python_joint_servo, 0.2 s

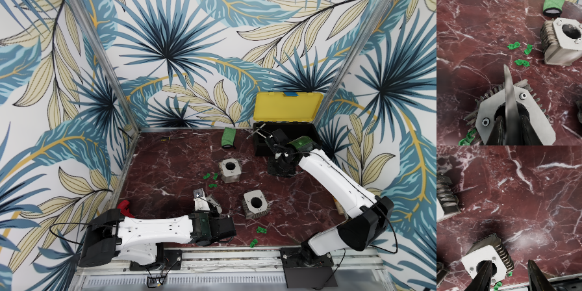R joints 28 87 87 -78 10 38, 282 -190 213, 24 -6 -97, -19 -98 1, 39. L joints -79 75 47 -53 -51 -90, 171 109 139, 77 5 -64, 19 -97 16, 17. Camera -102 69 880, 62 -2 -78, -2 -100 1
right.servo_j([0.484, 1.517, 1.521, -1.364, 0.180, 0.656])
right.gripper.move(0.039)
left.servo_j([-1.376, 1.304, 0.816, -0.921, -0.885, -1.578])
left.gripper.move(0.017)

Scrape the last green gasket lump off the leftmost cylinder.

right.gripper.move(0.040)
left.servo_j([-1.302, 1.383, 0.852, -0.914, -0.882, -1.573])
left.gripper.move(0.000)
